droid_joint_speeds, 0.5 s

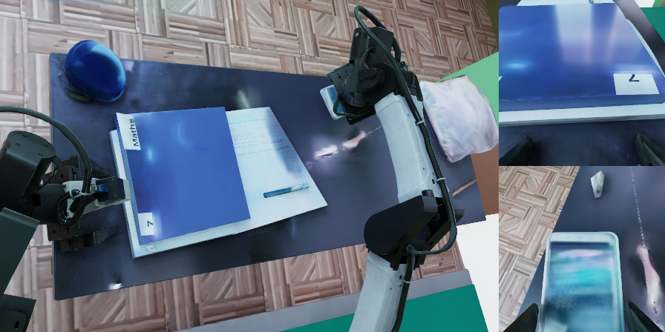R joints 13 150 141 -60 36 56, 587 -271 74, 43 -49 -76, -76 -64 -2, 74. L joints -8 89 6 38 50 38, 218 152 12, 36 -81 -46, -92 -40 -1, 91. Camera 45 263 726, 38 -41 -83, 16 -85 50

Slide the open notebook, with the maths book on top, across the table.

[0.00, 0.00, 0.00, 0.00, 0.00, 0.00, 0.35, -0.13, 0.18, 0.11, 0.17, -0.09, -0.15, 0.00]
